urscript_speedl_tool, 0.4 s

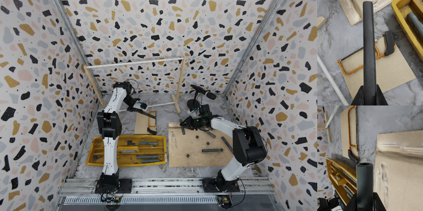R 176 783 474, -74 64 21, 65 76 2, 19. L -111 736 552, 55 83 -8, -43 20 -88, 14. Camera 894, 1 77 64, 100 -1 0

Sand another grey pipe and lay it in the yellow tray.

speedl(in_tool([0.026, -0.022, 0.007, 0.18, 0.57, 0.38]), a=5) # right
rq_move(255) # right
speedl(in_tool([0.000, 0.000, 0.000, 0.00, 0.00, 0.00]), a=5) # left
rq_move(255) # left
